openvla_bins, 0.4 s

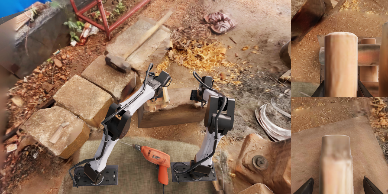R 340 3 1148, 10 8 99, 98 17 -11, 70. L 40 -20 1065, -5 8 100, 99 -11 6, 40. Camera 1310, -1 -48 -88

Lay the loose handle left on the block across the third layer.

127 128 128 128 127 128 0 128 128 128 128 128 128 183
